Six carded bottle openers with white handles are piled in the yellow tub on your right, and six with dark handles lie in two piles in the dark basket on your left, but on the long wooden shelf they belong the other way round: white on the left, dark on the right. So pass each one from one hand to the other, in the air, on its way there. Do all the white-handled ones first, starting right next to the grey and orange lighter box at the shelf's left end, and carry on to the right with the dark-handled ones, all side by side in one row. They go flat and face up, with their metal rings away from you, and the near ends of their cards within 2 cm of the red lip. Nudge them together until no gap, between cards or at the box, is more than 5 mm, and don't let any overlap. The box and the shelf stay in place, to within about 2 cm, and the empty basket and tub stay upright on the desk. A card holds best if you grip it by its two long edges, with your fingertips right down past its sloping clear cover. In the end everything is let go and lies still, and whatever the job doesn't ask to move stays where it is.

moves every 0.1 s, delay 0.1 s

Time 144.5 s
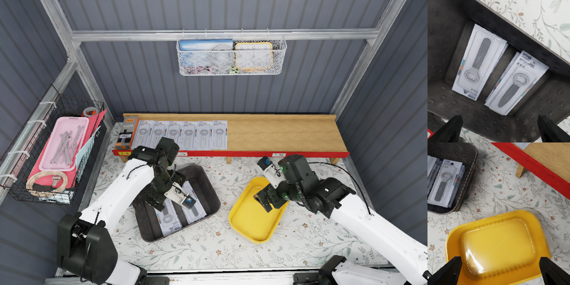C551 R541679344461578548577500563087 L461691339508600503443507418087

L502503478495511499500
L503505481495509499500
L503506480495508499500
L504505482495507498500
L506503484496507498500
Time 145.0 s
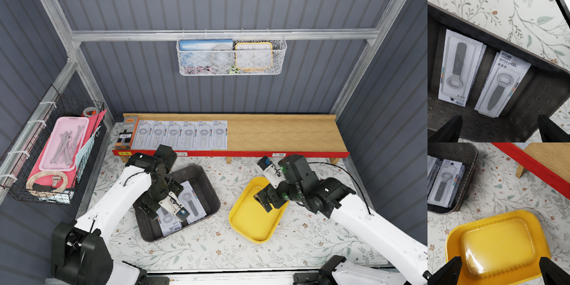C551 R541679344461578548577500563087 L457693333504600500435503424087

L507502487496506497500
L508503488496505497500
L509505489496505497500
L509507489496505497500
L510505491496505497500
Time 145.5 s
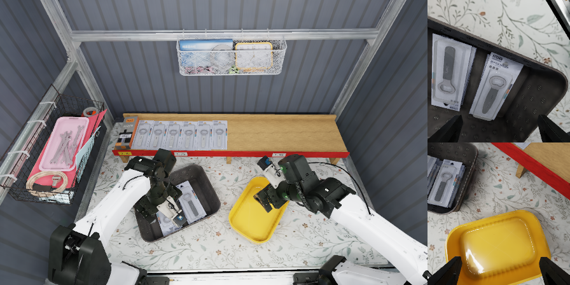C551 R541679344461578548577500563087 L455695330502600498432500427087

L511502493497504496500
L512500495498503496500
L512500495497503495500
L512500494497502495500
L512500494497502495500
